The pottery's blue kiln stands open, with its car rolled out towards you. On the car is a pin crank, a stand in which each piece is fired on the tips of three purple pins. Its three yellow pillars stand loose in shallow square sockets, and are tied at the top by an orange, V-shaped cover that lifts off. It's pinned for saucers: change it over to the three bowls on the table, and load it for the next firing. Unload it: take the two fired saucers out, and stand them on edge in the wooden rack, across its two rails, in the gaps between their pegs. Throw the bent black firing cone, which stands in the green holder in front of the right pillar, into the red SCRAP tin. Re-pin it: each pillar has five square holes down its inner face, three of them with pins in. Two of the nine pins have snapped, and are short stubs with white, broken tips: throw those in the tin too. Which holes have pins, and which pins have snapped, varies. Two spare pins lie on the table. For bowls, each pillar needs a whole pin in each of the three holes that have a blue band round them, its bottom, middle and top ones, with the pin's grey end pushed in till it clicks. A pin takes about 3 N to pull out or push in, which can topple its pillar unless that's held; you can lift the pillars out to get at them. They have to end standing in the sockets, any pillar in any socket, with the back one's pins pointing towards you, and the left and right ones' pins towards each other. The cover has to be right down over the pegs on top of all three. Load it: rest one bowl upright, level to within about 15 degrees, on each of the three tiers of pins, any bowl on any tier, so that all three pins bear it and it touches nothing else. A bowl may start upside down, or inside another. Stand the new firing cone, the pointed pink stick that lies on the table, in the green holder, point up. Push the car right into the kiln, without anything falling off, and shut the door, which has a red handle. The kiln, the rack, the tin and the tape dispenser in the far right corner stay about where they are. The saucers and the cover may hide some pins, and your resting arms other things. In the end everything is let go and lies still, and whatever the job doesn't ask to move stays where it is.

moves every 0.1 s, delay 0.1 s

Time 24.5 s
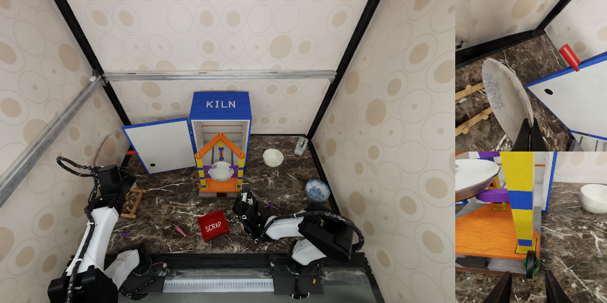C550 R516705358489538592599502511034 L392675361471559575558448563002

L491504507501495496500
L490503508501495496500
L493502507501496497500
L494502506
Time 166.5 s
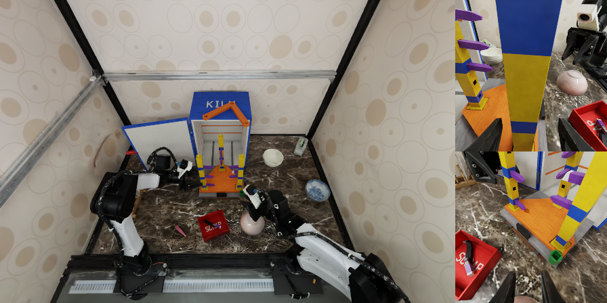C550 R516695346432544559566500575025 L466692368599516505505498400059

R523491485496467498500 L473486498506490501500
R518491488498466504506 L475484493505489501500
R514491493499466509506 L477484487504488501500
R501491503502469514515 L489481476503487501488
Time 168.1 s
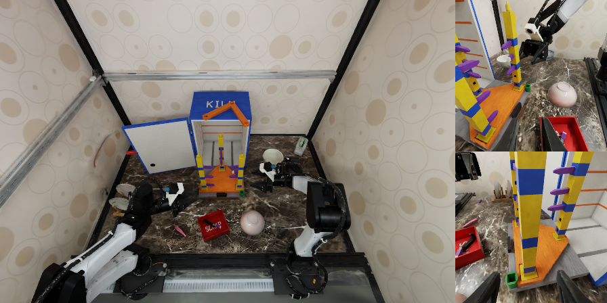C550 R524692369404520519519499598059 L465677337591516537537505407026

R487496501498494505500 L497502504498494500500
R486497501497493504500 L497501504499496500500
R486498501497494504500 L498499503500497499500
R486497502497494504500 L498498502
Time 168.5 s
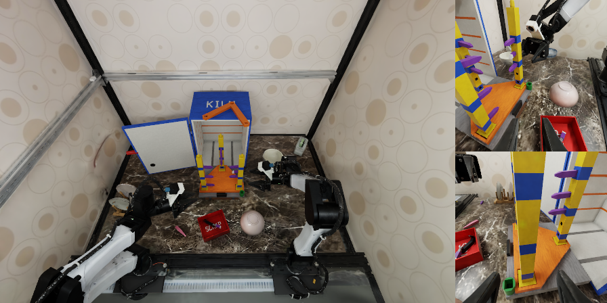C550 R522691370403519516516498599059 L465677337590518540540503408026

R486499500497494504500 L498497502501497499500
R489499499497494504500 L498497502501497499500
R492498499497495503500 L499496502501497499500
R495497498497496503500 L499496502
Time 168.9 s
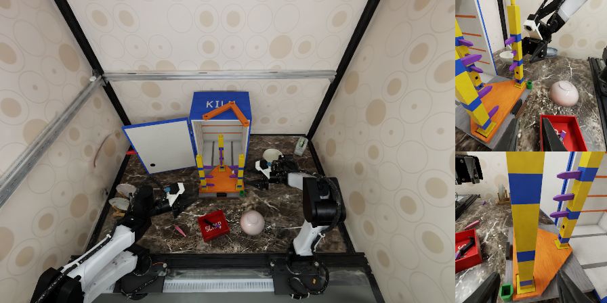C550 R519692371403518513513499599059 L464678337590519541541503409026

R495498497497496503500 L499496502
R495499496497496503500 L499495502
R495499496497497503500 L499495502
R495499496497497503500 L499495502
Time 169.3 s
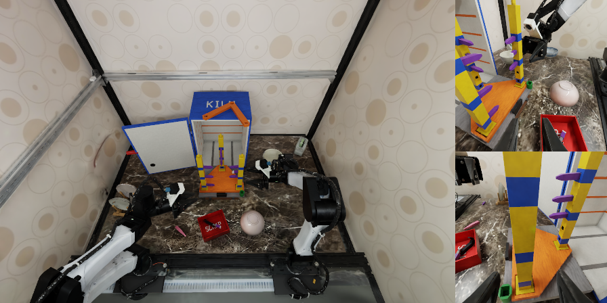C550 R519691372402518513513498599059 L464678337589519541541503409026

R495499496497497503500 L499495502
R495499495496497503500 L499495502
R495500495496497503500 L499495501
R495500495496497503500 L499496501
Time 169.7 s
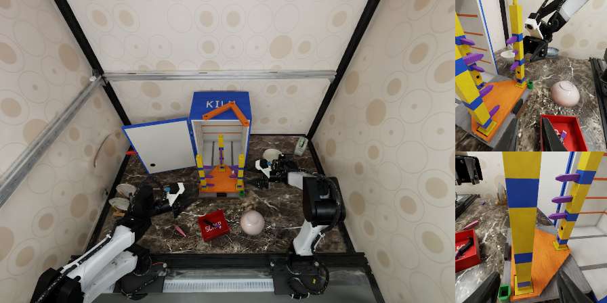C550 R519691372402518513513497599059 L464678337589519541542503409026

R495500495496497503500 L500497500
R495500494496496503500
R495500494496496503500 L500498500
R495500494495496503500 L500498500
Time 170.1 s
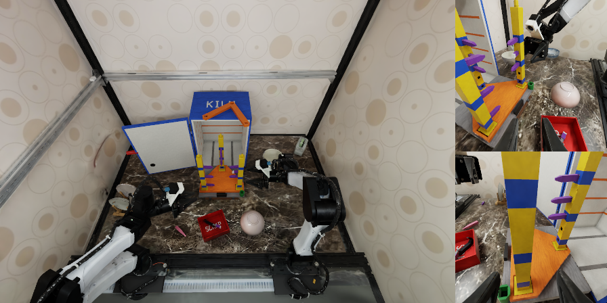C550 R519691372402518513513497599059 L464677337589518542543503410026

R495500495496497503500
R495500496496497503500
R495500496496497503500 L500498501
R495500495496497503500 L500498501
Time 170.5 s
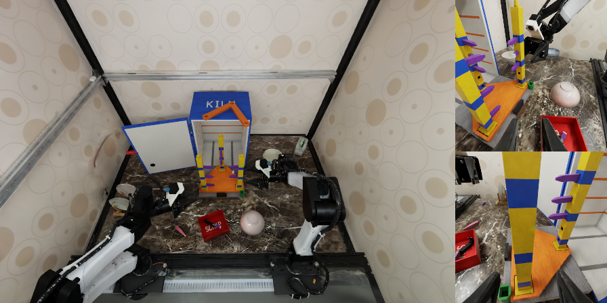C550 R519691372402517513513498599059 L464677337589518542543503410026

R495500495496497503500 L500498501
R495500495496497503500
R495500494496497503500
R495501494496496503500
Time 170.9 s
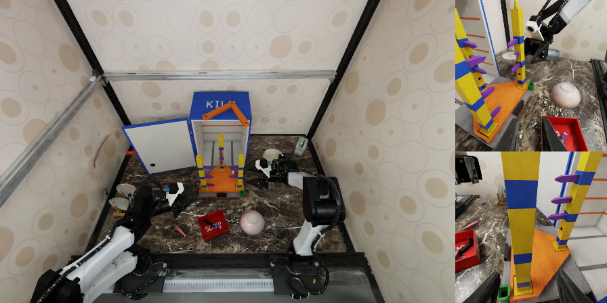C550 R519691372402517513513497599059 L464677337589518543543503410026

R495501494496496503500
R495501494495496503500
R495501494496497502500
R495501495496497502500
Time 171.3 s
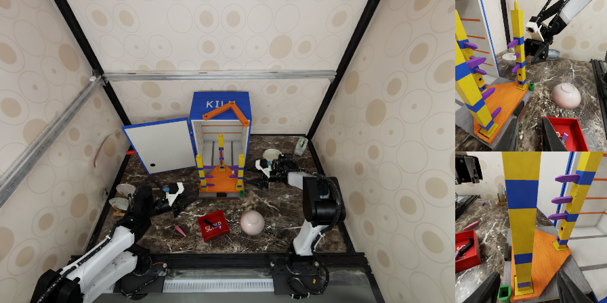C550 R519691372402517513513498599059 L464677337589517543543504410026

R495500495496497502500
R489501495496495502500
R484503496496493502500
R480504496496491502500
R481504497496492502500
R484503496496493502500
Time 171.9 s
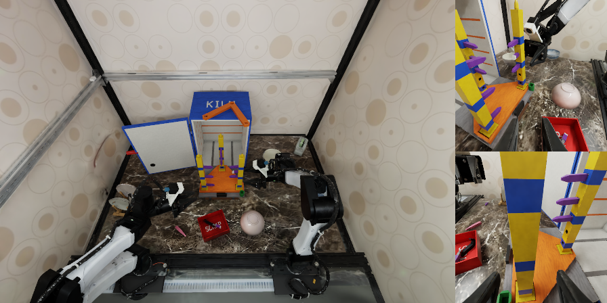C550 R516692372402518509509498600059 L464677338589517543543504410026

R489502496497494502500
R489501497497494502494
R489501497497494503494
R487502496496493503500
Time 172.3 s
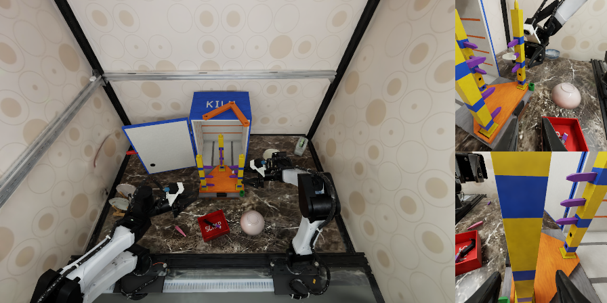C550 R513692372402518506506498600055 L464677338589517543543504410026

R486502495496493503500
R489501496497494502500
R492500495497496502500
R495500495496496503500
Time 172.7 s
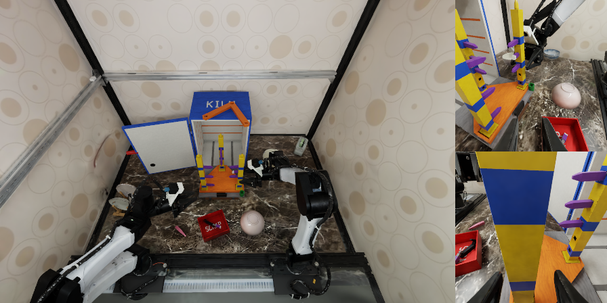C550 R511693372402518503502498600054 L464677338589517543543504410026

R495500495496497503500
R495500495496497503500
R495500495496497502500
R495501494496497502500
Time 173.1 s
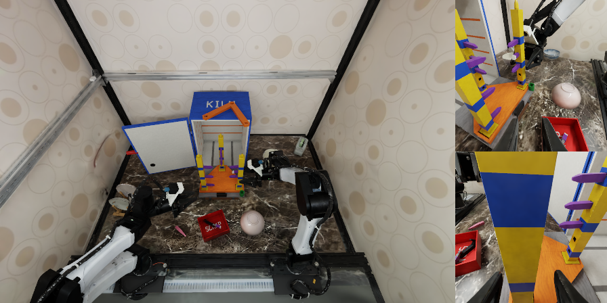C550 R511693372402518503502497600054 L464677338589517543543504410026

R495501494495497502500
R495501494495497502500
R495501494495497502500
R495501494495497502500
R495501494495497502500
R495501494495497502500
R495501494496497502500
R496501495496497502500
R498501497497498502500
R498500498497498502500
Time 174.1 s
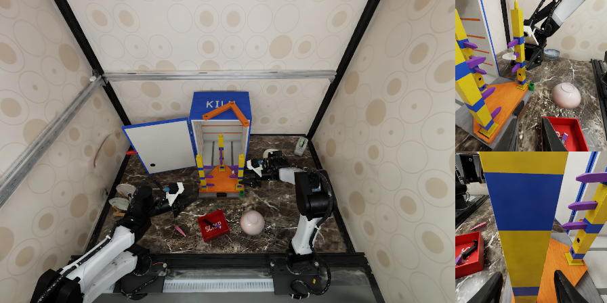C550 R510693371401517501501499600054 L464677338589517543543504410026

R499499499
R499499499
hold
hold
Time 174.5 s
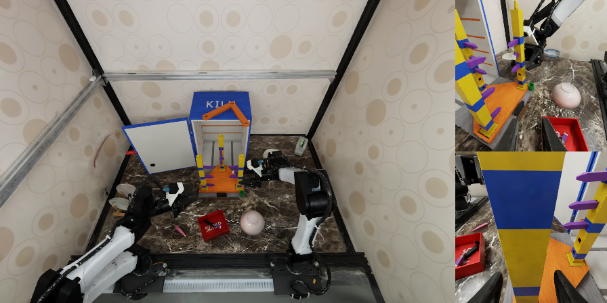C550 R510693371401516500500500600054 L464677337589517543543504410026

hold
R499499500500499501460
R499500500500499501460
R499500500500499500465
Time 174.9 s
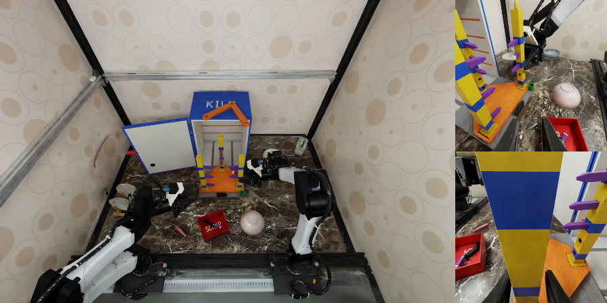C550 R510693371401516500500501600035 L464677337589517543543504410026

R499500500500500500479
R499500500500500500479
R499500499500500500479
hold
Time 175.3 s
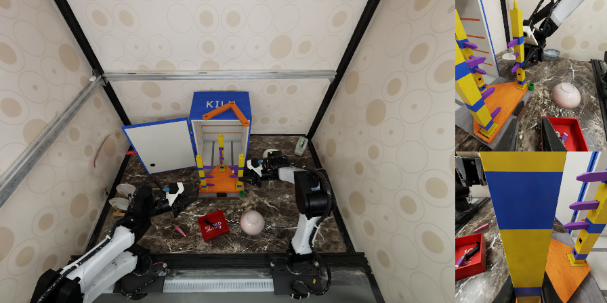C550 R510693371401516499500501600022 L464677337589517543543504410025

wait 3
R499493499 L502496502500505499500
R500487499 L503492504500510498500
R500479499 L504486506502513496500
R500470500 L505478507505515495500
R500460499 L506472504508517494500
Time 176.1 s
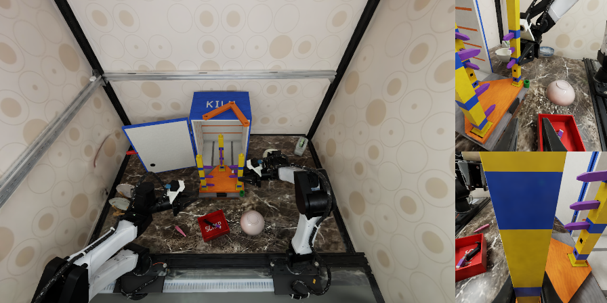C550 R510693371401516499500502600022 L464679339591520536537497407025

R499453498 L507469504510518494500
R492458489 L507472504509518494500
R486465481 L506475503508518494500
R479476471 L505478502507517495500
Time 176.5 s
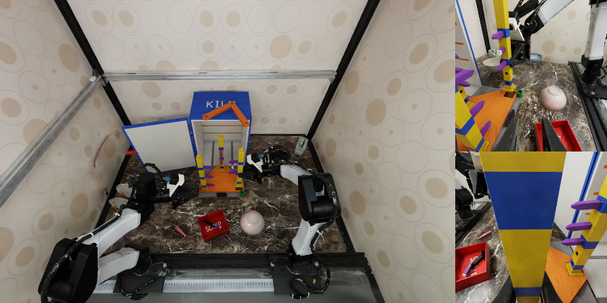C550 R508682369401516499499502600022 L466674342597513520521498402025

R476485468 L505479502507515495500
R480489477502503501490 L504482501506512496500
R480488482504504501490 L507486500505509497500
R481486486505505501490 L508488501504507498500
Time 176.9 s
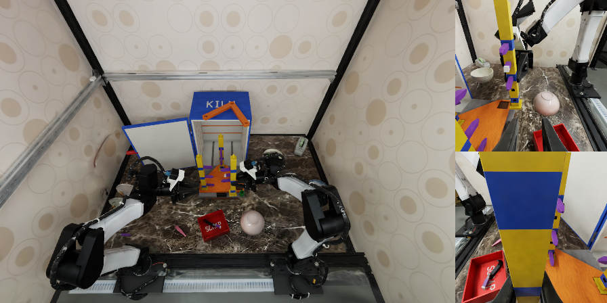C550 R500680357401516495496506600022 L468670343599509507507500400025

R481485485506505501490 L509489502504506498500
R488485492507505502490 L508490502504504499500
R491486496507505502490 L508491501504503499500
R492487498506505502490 L509492501504502499500
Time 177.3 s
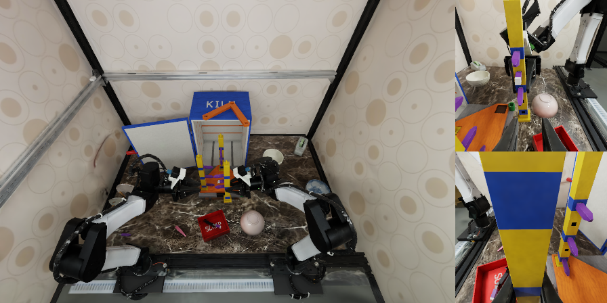C550 R495680350402517495496507600022 L469669344600508503503500400025

R491487496506504502490 L509492501503501499500
R492486496507504502490 L508493503
R494486498507504502490 L507493504
R495487499507504502490 L507495505
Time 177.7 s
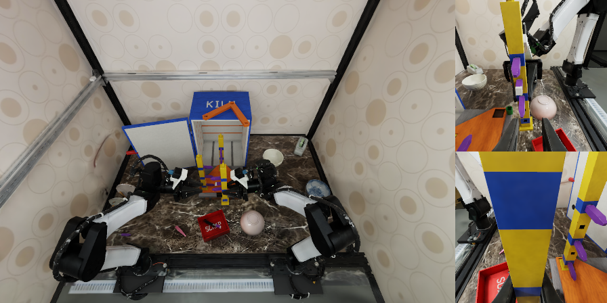C550 R492680347402517496497508600022 L471668343600507501501502400025

R495488499507504502490 L507495505
R495488499507504502490 L506496506
R496487499507504502490 L506496506
R498486502507504503490 L505496506
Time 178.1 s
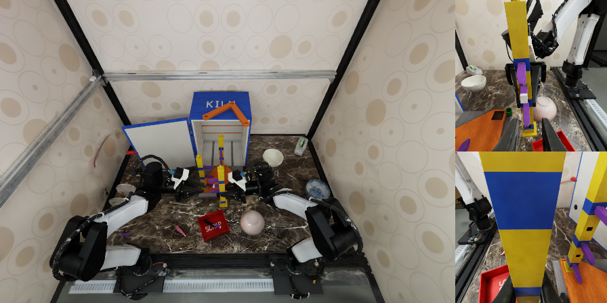C550 R490680344402518496497508600022 L472668342600507500500503400025

R499487504507504503490 L504496506
R500487505507504503490 L503496506
R500487505507503502490 L502496506
R501487505507503502490 L502496505
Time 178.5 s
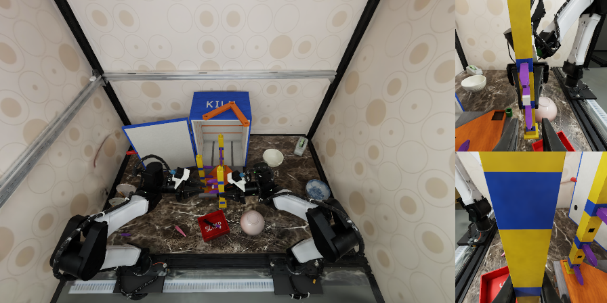C550 R489680344402518497498508600022 L473668343600507501500502400025

R501487505507503502490 L502496505
R501487505507503502490 L502496505
R501487505507503502490 L502496505
R501488505507503502490 L502496505
R501488505507503502490 L502496505
R501487505507503502490 L502496504
R501487504507503502490 L502497502
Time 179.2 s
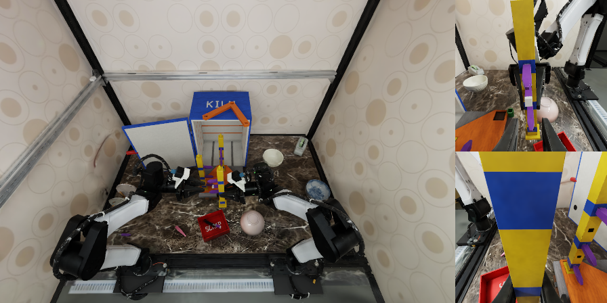C550 R489680344402518497499507600022 L473667343600507502502503400025

R501487504506503502490 L501498501
R501488504506503502490 L501499501
R501488504506502502490
R501489504506502502490 L501498501
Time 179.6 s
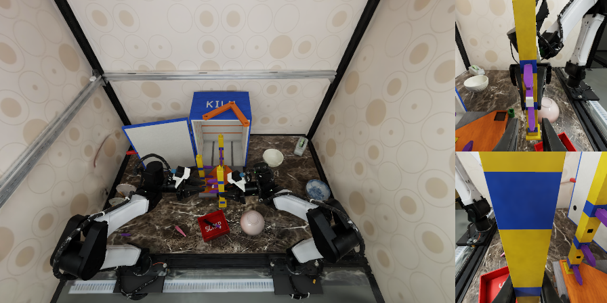C550 R489679344402518498499507600022 L473667344600507502502503400025

R501489504506502502490
R501489504506502502490
R501489504506503502490
R501489504506502502490
R501489504506502502490
R501489504506502502490
R501489504506502502490
R501489504506502502490
R500489504506502502490
R500489504506502502490
R500490504506502502490
R500490504506502502490 L507499500
R500489504506502502490 L515497501
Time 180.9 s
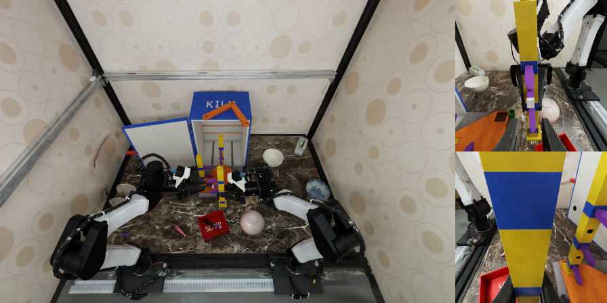C550 R489679344402518498499507600022 L474667344600507502502503400025

R500490504506502502490 L514497501
R500490504506502502490 L513496502500499499500
R501490504506502502490 L512496503
R500490504506502502490 L513496503
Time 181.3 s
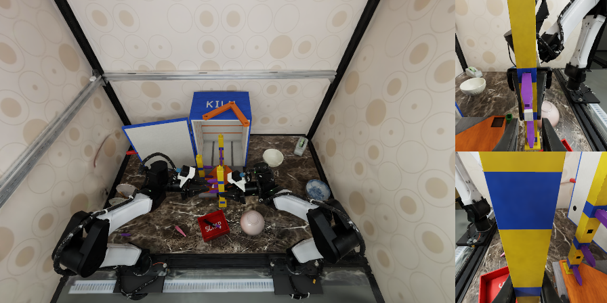C550 R489679344402518498499507600022 L478666343600507501501502400025

R500490504506502502490 L509496503
R500490504506502502490 L507496504500498499500
R500490504506502502490 L506497503
R500490504506502502490 L508497502
